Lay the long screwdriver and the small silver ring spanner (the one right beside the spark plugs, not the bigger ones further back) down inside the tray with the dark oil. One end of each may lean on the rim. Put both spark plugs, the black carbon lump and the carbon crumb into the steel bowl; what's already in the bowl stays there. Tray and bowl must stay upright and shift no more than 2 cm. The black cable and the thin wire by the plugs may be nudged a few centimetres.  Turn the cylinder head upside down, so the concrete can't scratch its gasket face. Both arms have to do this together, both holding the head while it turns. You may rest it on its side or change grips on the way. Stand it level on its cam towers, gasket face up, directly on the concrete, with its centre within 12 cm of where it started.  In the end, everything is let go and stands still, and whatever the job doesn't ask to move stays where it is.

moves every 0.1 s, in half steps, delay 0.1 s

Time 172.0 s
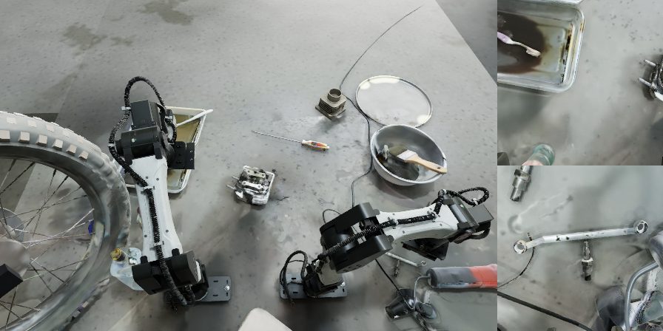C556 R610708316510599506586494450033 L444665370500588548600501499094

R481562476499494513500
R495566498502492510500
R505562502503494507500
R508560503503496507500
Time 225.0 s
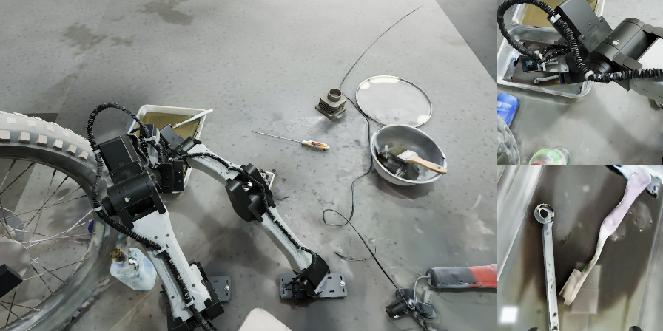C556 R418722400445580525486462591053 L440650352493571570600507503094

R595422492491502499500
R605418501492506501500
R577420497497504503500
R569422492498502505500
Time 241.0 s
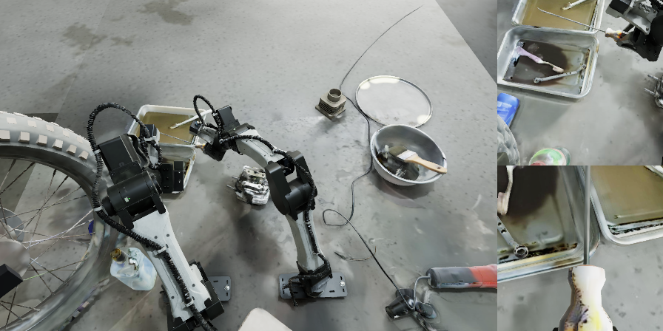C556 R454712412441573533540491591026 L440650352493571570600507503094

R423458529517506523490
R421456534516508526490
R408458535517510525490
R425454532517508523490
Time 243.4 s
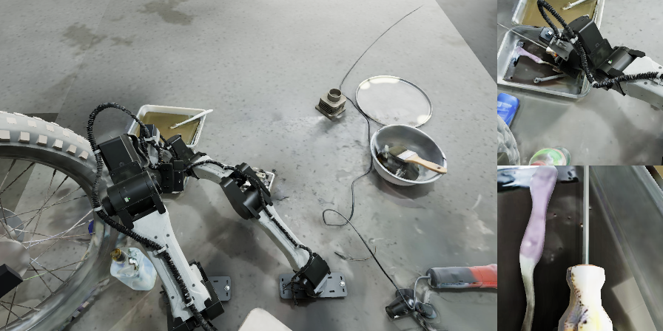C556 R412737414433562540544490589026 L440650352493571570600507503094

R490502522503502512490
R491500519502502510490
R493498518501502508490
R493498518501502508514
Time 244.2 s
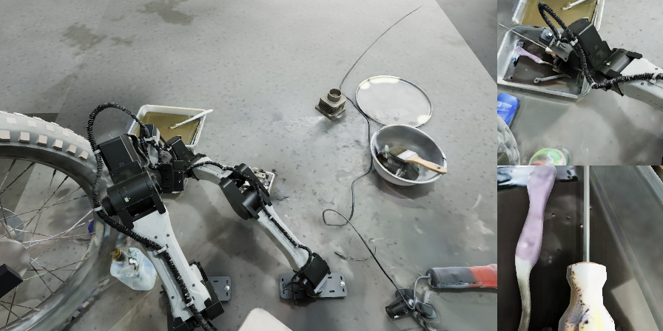C556 R412738415432562541544490589039 L440650352493571570600507503094

R493490518502502510500
R495490519502500510500
R496490521502500510500
R496490521502500510500
R498490520504500509500
R498490520504500509500
R498490520504500509500
R496490521504500509500
R498490520504500509500
R498490520501500508500
R497490519501500508500
R497490519501500508500
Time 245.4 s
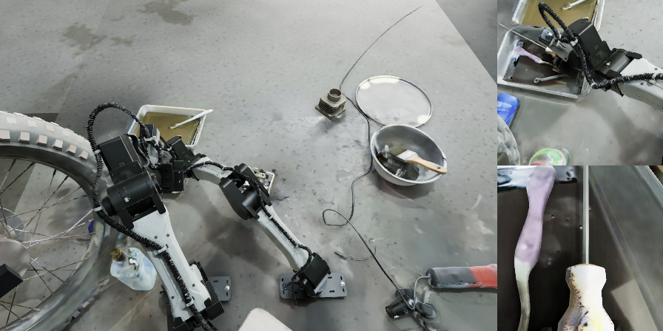C556 R412738415432561541544490589039 L440650352493571570600507503094

R496490517501500508500
R498492516501500508500
R496490517501500508500
R499490518501500508500
R499490518501500508500
R499490518501500508500
R496490517501500508500
R496490517501500508500
R497492512501498506500
R497490512501498506500
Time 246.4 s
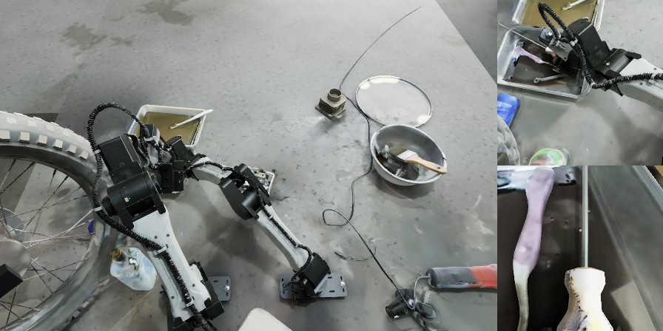C556 R411738415432561541544490589039 L440650352493571570600507503094

R498492512501500506500
R498492512501500506500
R498492512501498506500
R498492512501498506500
R498492512501498506500
R498490512501500506500
R498492512501500506500
R500492511
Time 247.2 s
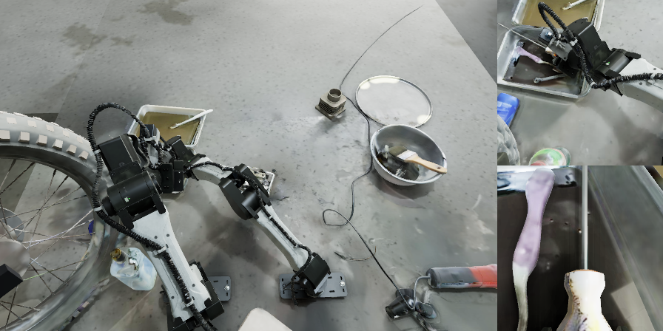C556 R411738415432560541544490589039 L440650352493571570600507503094

R499492509
R499492509
R505468507
R511442504
R523402497
R534360492
R532362493
R540344498501502508500
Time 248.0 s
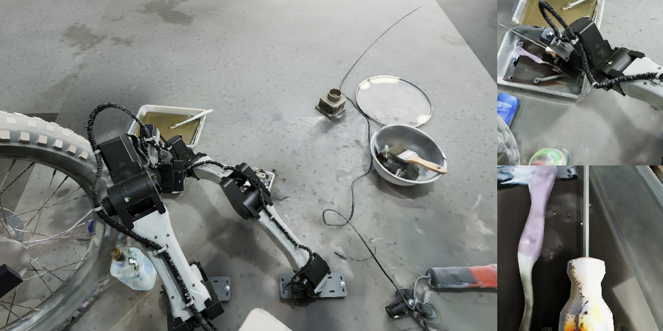C556 R414733414433562540545490589039 L440650352493571570600507503094

R554352494497504508500
R580380488483514501500
R592396486471524499500
R600414485466530497500
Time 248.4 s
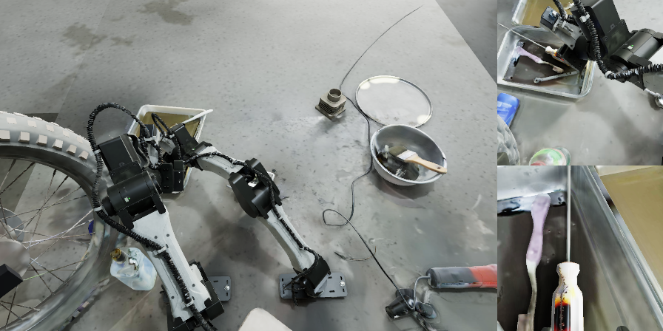C556 R421719414435564541549494587039 L440650352493571570600507503094

R608428482463534496500
R592444482470528496500
R595450483470530496500
R600450483469530494500
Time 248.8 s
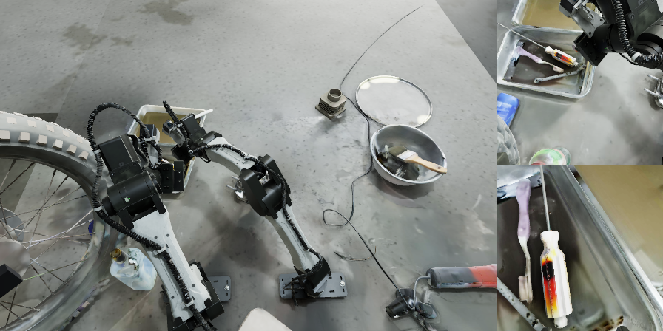C556 R433715413442572538560506580039 L440650352493571570600507503094

R591450483474528496500
R598444484474530496500
R602442480472532495500
R587446480476528495500
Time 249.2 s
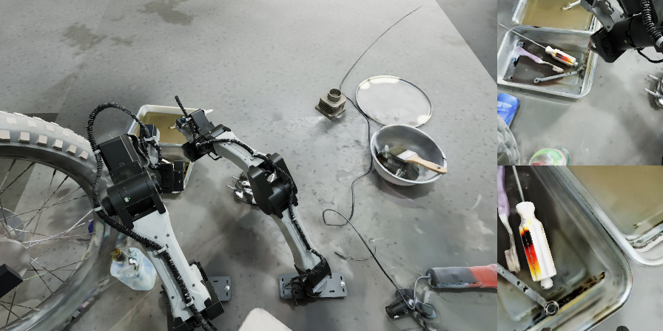C556 R445714412450580534570514570039 L440650352493571570600507503094

R593448479476532495500
R599446477476536495500
R581446480483530496500
R592446480481534495500
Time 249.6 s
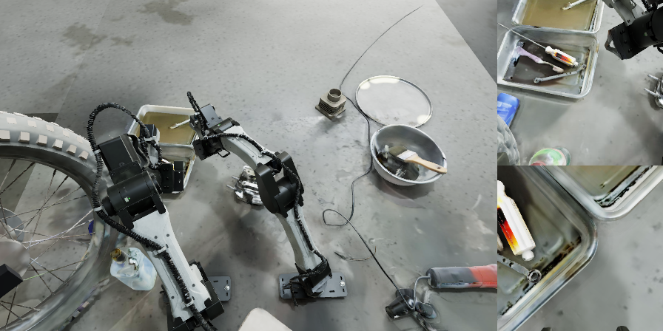C556 R456713411457585530580520557039 L440650352493571570600507503094

R599452477477538492500
R584458477482532493500
R593458479480536493500
R599454477479538492500
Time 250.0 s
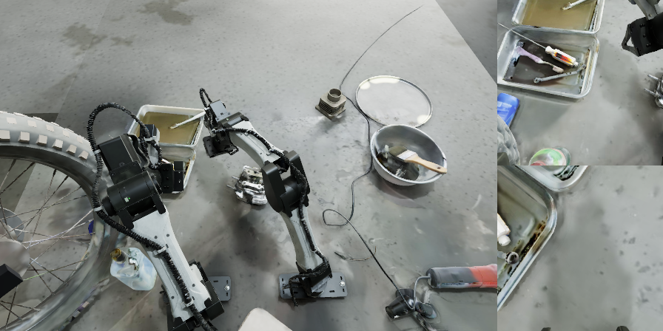C556 R465713410464590526587523543039 L440650352493571570600507503094

R582452478484532494500
R593450478482536493500
R596448476482538493500
R580446479486530493500
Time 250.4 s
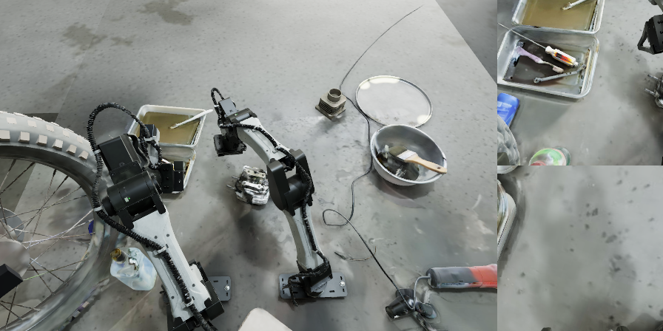C556 R476714408471594519594524526039 L440650352493571570600507503094

R587442480486536493500
R591440478484538494500
R602444474481546491500
R611444474478550490500
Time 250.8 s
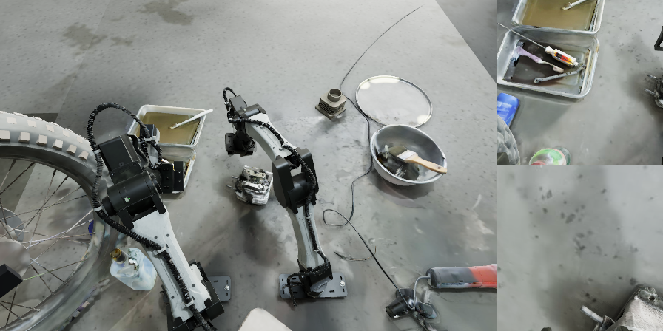C556 R487714408477596513597522507039 L440650352493571570600507503094

R610446472478552490500
R608450469477552488500
R607460465475550487500
R606464463473550488500
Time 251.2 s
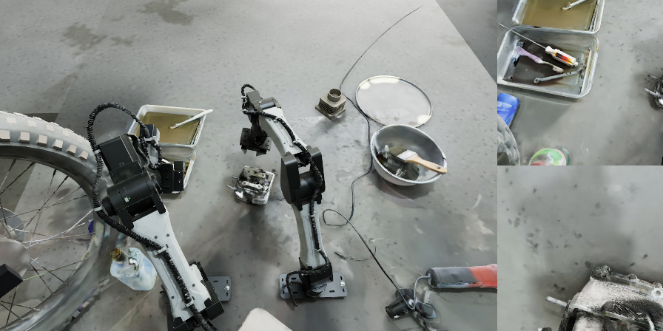C556 R501712408483598508597518481039 L440650352493571570600507503094

R600470464472550486500
R593482464468552486500
R585500465465546485500
R581518465463542485500
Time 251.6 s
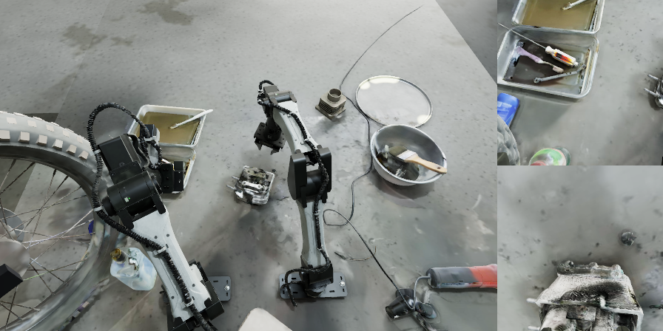C556 R513709408486599503590514458039 L440650352493571570600507503094

R562540471466530486500
R543544477473518488500
R524542485478510490500
R517532488483506492500
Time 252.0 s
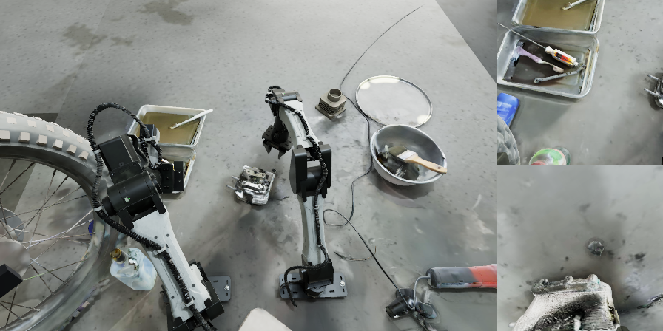C556 R519717408489599493585506448039 L440650352493571570600507503094

R518520490488504492500
R517514488491504493500
R515508489493504494500
R516508491495504493500
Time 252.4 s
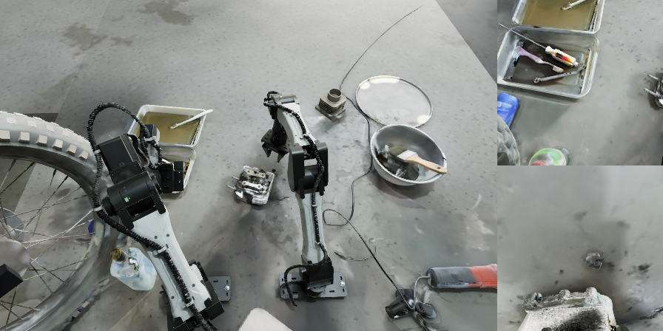C556 R519723409490599489585503447039 L440650352493571570600507503094

R515512489495504493500
R514518487492504492500
R514522483491504493500
R515520480491502493500
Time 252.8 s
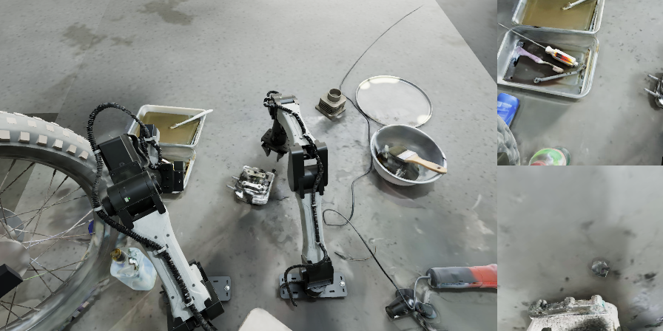C556 R519724410490599492585504447039 L440650352493571570600507503094

R515516478490502491500
R515510478491502493500
R515506478491502493500
R517504478489502494500
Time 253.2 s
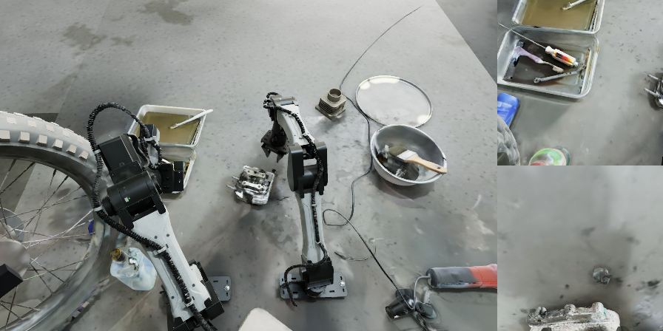C556 R519725411490599492585504447039 L440650352493571570600507503094

R515504474488502492500
R515504474488502492500
R516500476489502494500
R516500476491502493500
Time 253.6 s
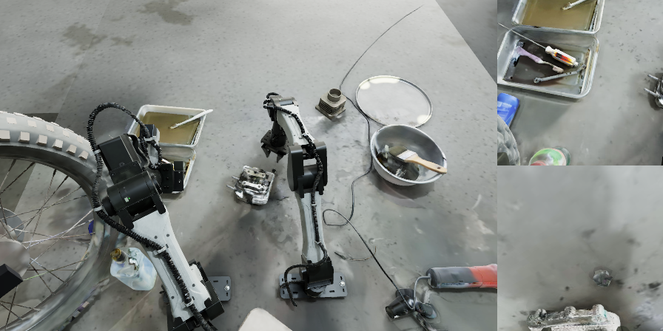C556 R519726411490599491585504447039 L440650352493571570600507503094

R516500476491502493500
R516500476491502493500
R515500474489502494500
R515500474489502494500
R514498477491502493500
R514498477491502493500
R514506472492502492500
R515516470494502492500
R509534470495502493500
R504532483
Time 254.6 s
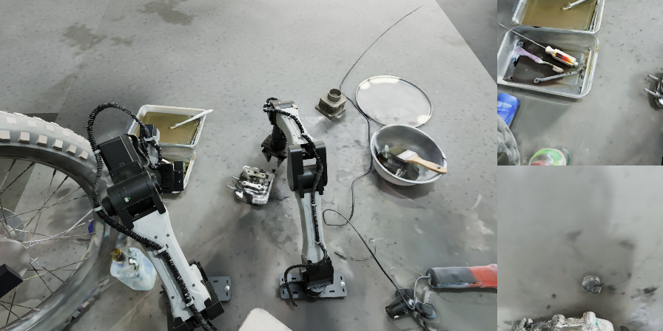C556 R520733407492599485585499447039 L440650352493571570600507503094

R500508496507502497500
R500500500507500497500
R500498500507500497500
R500494496
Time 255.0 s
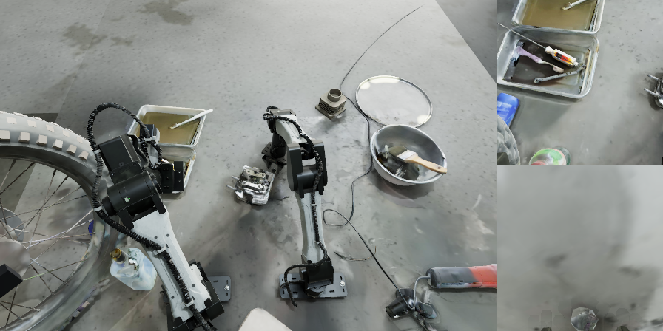C556 R520739406492599486584499446039 L440650352493571570600507503094

R502500488
R501498491500500496500
R500502489
R502508488
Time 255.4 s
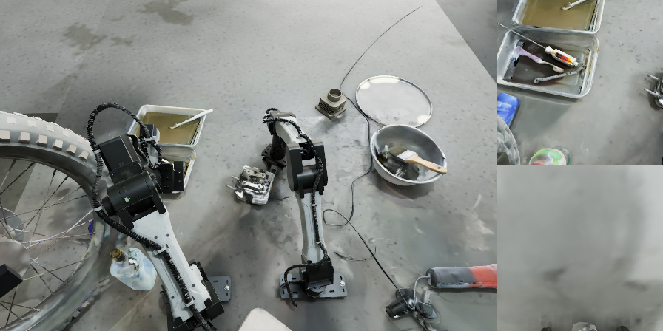C556 R520741406492599487584499446039 L440650352493571570600507503094

R501510487
R501514487
R500520485496500495500
R502526484494500496500
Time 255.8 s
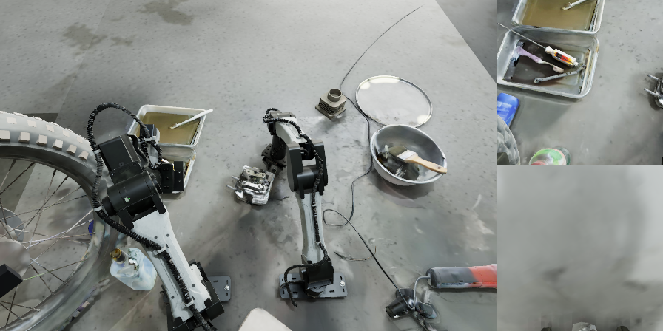C556 R520741406492599487584500446039 L440650352493571570600507503094

R500528485494500496500
R500528485494500496500
R500528485494500496500
R502528484494500496500
R500528485494500496500
R502528484494500496500
R500528485494500496500
R500528485494500496500
R500528485494500496500
R500528485494500496500
R500528485494500496500
R500528485494500496500
R500528485494500496500
R500528485494500496500
R502528484494500496481
R500528485494500496481
R500528485494500496489
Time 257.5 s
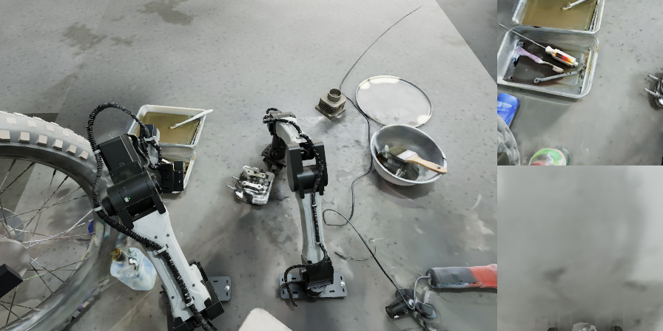C556 R520741407493599488584500446021 L440650352493571570600507503094

R501524482494500496500
R501524482494500496500
R501524482494500496500
R501524482494500496491
R501524482494500496491
R498524481492500497495
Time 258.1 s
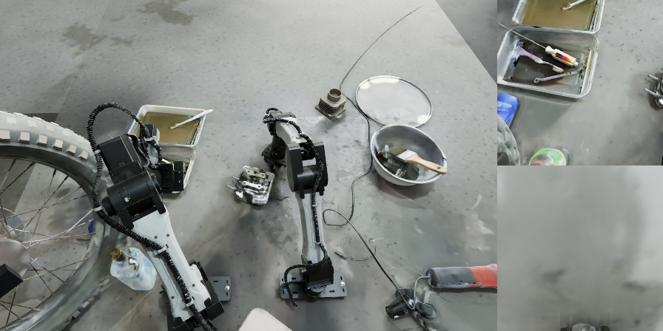C556 R520741407493599488584500446016 L440650352493571570600507503094

R498524481492500497500
R498524481492500497500
R498524481492500497500
R498524481492500497485
R498524481492500497485
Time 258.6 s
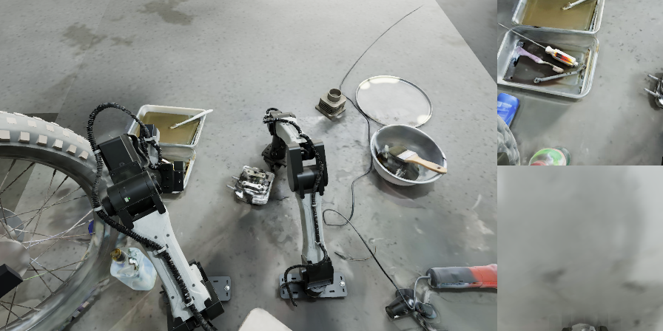C556 R520741407493599488584500446015 L440650352493571570600507503094

R498524481492500497486
R498524481492500497490
R498524481492500497490
R501512487495500498490
R501500493496502500490
R501500493
R501500493
R502500495
R502500495
R502500495
R500500496
R500500496
R500500496
R500500496
R500500496
R500500496
R502500495
R502500495
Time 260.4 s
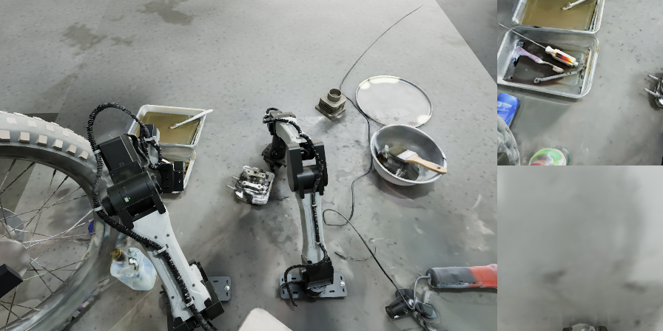C556 R520741407493599488584499446015 L440650352493571570600507503094

R501500493
R506462499503496501490
R513424505510492502490
R522382506512492502490
R534348503513492501490
R532362497512494502490
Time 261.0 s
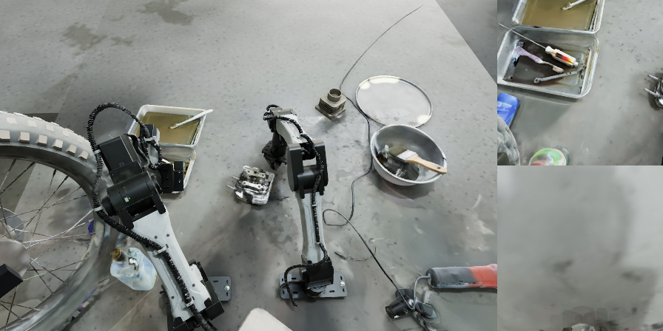C556 R521734409492599490585501447015 L440650352493571570600507503094

R554358490513496499490
R575360481511496495490
R593380484512498493490
R606398487518498490490
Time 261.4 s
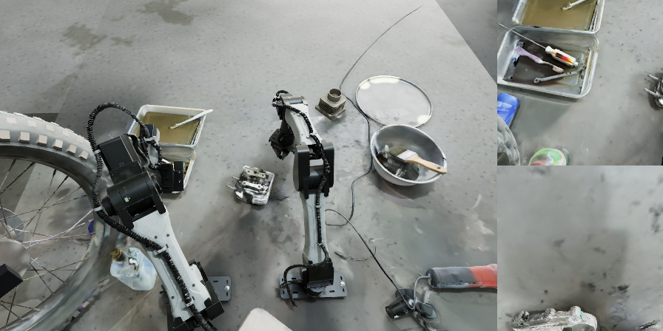C556 R530720411492600495584504445015 L440650352493571570600507503094

R606418487519496488490
R572436486515494489490
R570446485513494490490
R577452486515494489490
